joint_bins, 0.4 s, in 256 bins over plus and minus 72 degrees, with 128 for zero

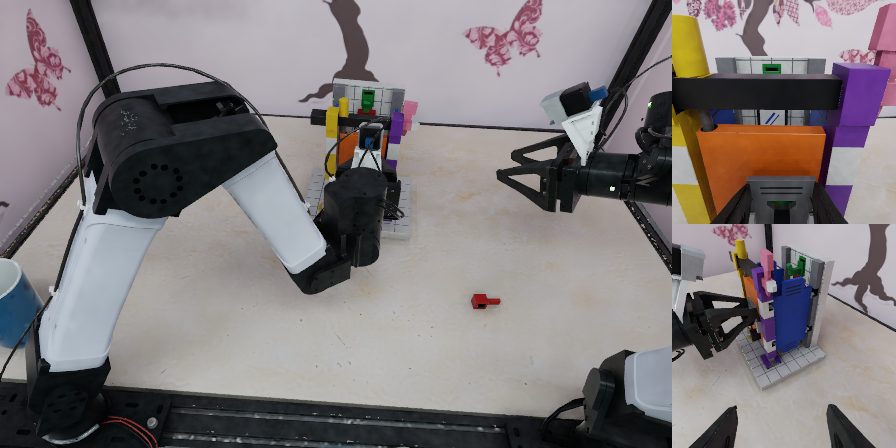R joints -15 73 41 -13 -64 -42, 317 -230 191, 52 79 -31, 83 -55 -1, 59. L joints -57 122 54 70 -53 0, 373 -28 140, 100 -7 2, -7 -100 1, 42. Camera -193 5 543, 72 2 -69, 5 -100 3

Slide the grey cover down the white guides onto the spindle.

128 128 128 128 128 128 162 128 128 128 128 128 128 155
